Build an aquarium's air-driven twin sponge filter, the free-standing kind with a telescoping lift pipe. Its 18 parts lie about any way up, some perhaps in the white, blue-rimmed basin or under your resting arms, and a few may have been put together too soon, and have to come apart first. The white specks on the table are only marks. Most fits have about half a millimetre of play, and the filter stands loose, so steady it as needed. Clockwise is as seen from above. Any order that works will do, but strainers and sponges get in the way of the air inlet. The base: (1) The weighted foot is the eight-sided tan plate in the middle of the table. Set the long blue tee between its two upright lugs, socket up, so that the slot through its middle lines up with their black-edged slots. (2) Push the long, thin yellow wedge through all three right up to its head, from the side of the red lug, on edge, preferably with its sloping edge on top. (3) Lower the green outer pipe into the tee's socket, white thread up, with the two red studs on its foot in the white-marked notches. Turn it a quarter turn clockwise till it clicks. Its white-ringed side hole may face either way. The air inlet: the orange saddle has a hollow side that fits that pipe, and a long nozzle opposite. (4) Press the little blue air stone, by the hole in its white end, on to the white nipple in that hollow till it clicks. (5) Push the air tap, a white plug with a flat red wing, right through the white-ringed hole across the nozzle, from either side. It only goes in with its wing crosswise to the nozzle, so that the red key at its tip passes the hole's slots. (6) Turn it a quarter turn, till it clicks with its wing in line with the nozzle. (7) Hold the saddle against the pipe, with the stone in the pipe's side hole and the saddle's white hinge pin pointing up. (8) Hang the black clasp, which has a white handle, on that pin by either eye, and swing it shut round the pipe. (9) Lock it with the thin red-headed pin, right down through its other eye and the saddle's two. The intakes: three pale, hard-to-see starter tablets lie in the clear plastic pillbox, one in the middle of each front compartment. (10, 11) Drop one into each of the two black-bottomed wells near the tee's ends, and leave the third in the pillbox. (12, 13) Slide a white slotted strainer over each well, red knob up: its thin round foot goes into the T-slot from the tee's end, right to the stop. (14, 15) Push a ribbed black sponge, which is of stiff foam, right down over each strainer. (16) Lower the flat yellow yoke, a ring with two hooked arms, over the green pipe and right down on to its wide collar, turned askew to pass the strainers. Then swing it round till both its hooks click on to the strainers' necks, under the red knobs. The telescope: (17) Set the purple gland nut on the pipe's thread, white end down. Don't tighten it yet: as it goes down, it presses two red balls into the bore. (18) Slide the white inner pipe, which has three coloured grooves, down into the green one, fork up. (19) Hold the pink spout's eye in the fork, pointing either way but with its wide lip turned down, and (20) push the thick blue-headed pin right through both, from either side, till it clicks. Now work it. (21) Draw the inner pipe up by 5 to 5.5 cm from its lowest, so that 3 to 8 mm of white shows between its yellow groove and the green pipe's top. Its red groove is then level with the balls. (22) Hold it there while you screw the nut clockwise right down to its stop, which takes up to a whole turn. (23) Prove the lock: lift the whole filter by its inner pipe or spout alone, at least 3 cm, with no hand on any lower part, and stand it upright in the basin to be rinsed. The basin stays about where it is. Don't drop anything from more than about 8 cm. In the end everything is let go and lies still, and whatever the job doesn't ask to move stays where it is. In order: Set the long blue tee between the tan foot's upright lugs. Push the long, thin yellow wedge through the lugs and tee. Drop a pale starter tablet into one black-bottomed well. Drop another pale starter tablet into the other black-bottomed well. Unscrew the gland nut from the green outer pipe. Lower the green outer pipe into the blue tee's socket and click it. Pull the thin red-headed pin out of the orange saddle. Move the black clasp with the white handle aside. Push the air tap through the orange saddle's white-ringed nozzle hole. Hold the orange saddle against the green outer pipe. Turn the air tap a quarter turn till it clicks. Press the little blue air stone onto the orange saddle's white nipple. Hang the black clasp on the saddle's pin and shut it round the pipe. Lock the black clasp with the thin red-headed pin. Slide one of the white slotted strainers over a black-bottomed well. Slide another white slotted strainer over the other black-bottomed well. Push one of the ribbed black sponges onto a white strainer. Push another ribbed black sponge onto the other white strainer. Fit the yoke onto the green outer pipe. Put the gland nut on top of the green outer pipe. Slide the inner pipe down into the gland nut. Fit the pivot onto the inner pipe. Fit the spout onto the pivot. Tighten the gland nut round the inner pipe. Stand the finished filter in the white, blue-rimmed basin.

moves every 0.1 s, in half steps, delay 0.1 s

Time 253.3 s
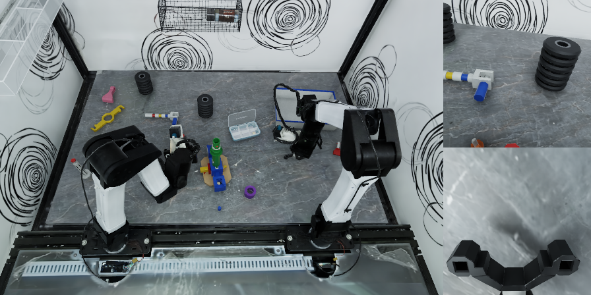C558 R573708373500600496556503583012 L470693385498522597599489505011

R495502514511514499490 L498488493
R499508513510510501490 L498486493
R498508514510506501490 L498484493
R498508514508504500490 L498486493
R498510511507502501490 L498490493
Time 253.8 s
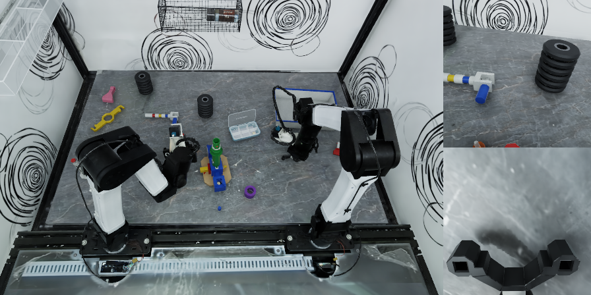C558 R572711373500600499561501579012 L470692384497523597599489505011

R498514511 L498490493
R500516508 L498492493
R500512508 L498492493
R500506508 L500492494
R499502510 L498492496
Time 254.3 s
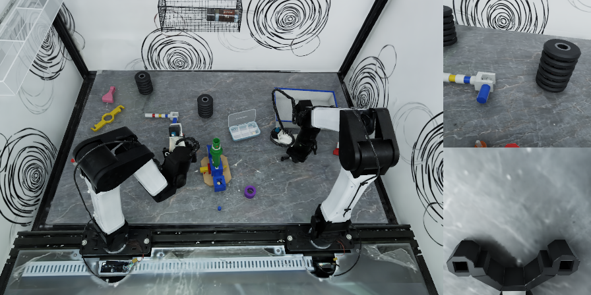C558 R572713373500600500561500579012 L469692384498523597599490505011

R499502507 L500496497
R500500506
R499500504
hold
hold
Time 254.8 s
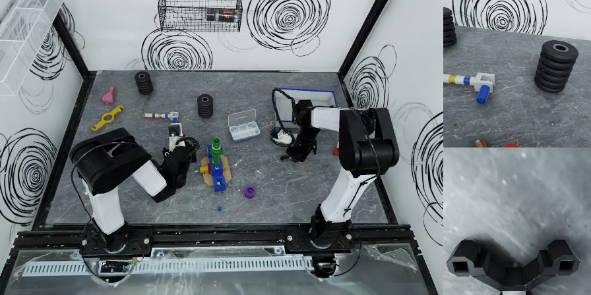C558 R572713374500600501561499579012 L469691384498523597599490505011

hold
R500500503500500500516 L497500497497500497490
R500500503500500500516 L496502496493502493490
R501484493496500499513 L495504493485504489490
R502468483493500499500 L498508490479506487490
R502440491496500499500 L501516487472506486490
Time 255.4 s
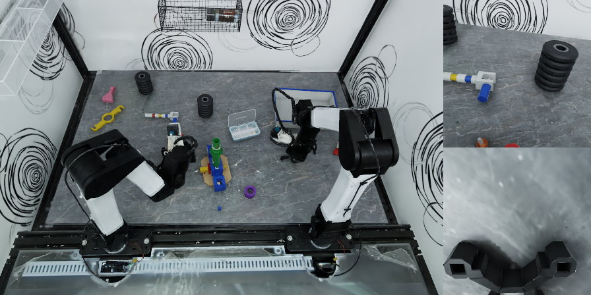C558 R572713373500600499561500579027 L469689382500526596599486504011

R502416507503502500500 L501524484468506485490
R508414518519512503500 L499530483462504482490
R517422518530524505500 L502528483459504480490
R529444507533534508507 L503524484455502476490
R537462504535540509507 L505524480450500474490
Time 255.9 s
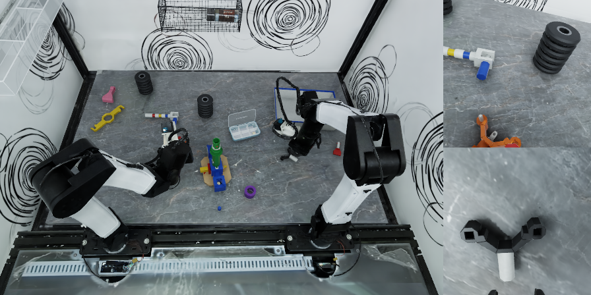C558 R574702375498600509567494574030 L468691379505543590597476506011

R541474508536542508507 L504528477446496473490
R542474513539542508500 L503530473443494473490
R544474520543542509500 L500532470442492472490
R547472523546542509500 L497530468442488472490
R548472524546542509500 L498524466442486472490
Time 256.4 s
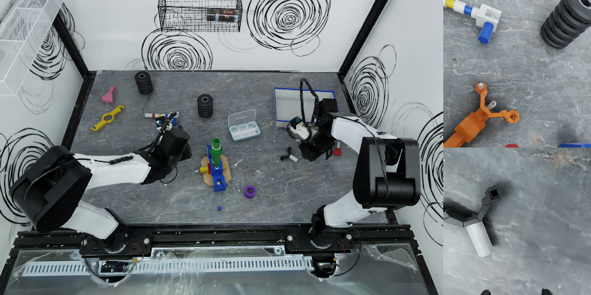C558 R582701373499596527585487551036 L468694376510567574591465520011

R548472527547540510500 L501520466445484472490
R550472528549540509507 L502516467446482473490
R551470527550540507507 L501518466446480473490
R553468528550538507506 L501518466445478475490
R556466531553538507500 L501522466443476476490
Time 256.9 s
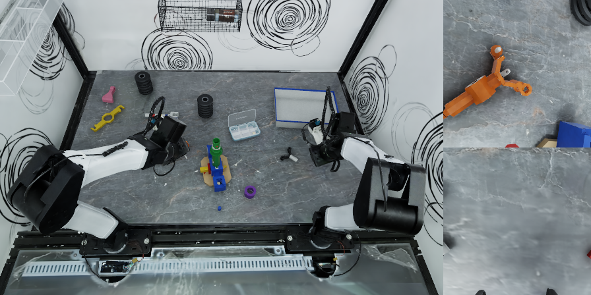C558 R591701372502590544595484527043 L468695372514582556583459539011

R557466532556538507500 L499524465443474476490
R557464532557538505500 L501522463445474478490
R557462532558536504500 L499520462445472478490
R560458532560536502500 L501518463445470478490
R556458531555534501500 L501516463445470480490
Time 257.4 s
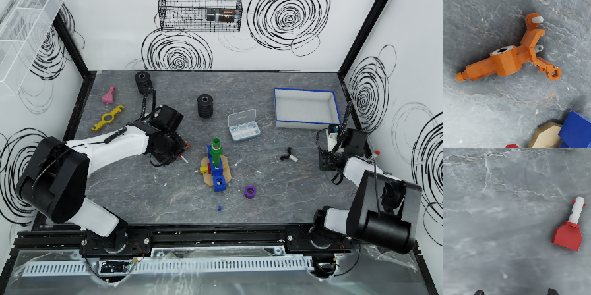C558 R601703371512576563599487496045 L467697367519593531568464564011

R554456530554530500500 L501514463445468480490
R546456530550526499500 L501514463445468480490
R543460527545524498500 L499514462445466480490
R534470522537520498500 L501514460444466482490
R532474518531518498500 L502512459445466483490
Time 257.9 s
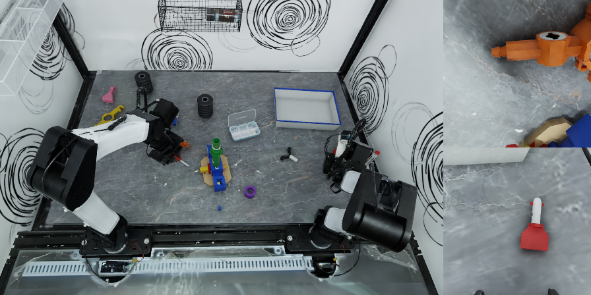C558 R607704371521565573597494478045 L466699363525596510550479584011

R529474515530516497500 L502510453445464483490
R528474514527516497500 L500510449447464484490
R522472514525512496500 L498522434457474488490
R522470514524512494500 L497530428470484492490
R522470514522510493500 L494536422477492496490
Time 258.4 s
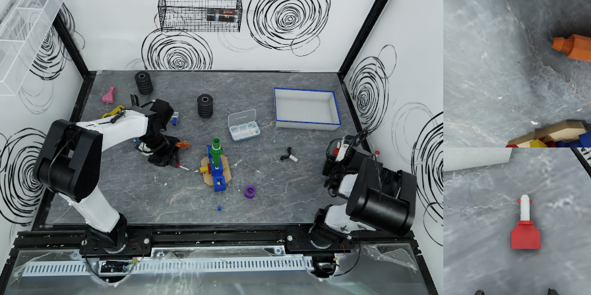C558 R608706371524560576596498471045 L465703355531595493535496594011

R521472513519510493500 L498522439486494495490
R521470513515508492500 L505516470494496495490
R521468513515506492500 L509518484495496493490
R519470512514506491500 L508524488494496495490
R519470512514506491500 L506524487493496496490
